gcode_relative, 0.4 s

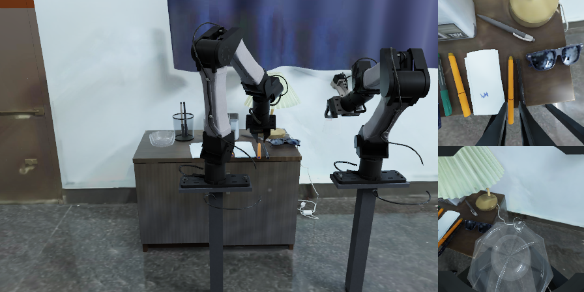R 285 -207 313, 78 21 -59, 26 -97 -1, 60. L 265 58 232, 45 -8 -89, -15 -99 1, 20. Camera -1026 257 691, 94 -4 -35, -4 -100 -1

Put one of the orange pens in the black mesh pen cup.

T1 G91 G1 X0.0 Y0.0 Z0.0 A0.0 B0.0 C0.0 S48.9
T2 G91 G1 X-0.1 Y0.4 Z-0.8 A0.0 B0.2 C0.0 S20.5
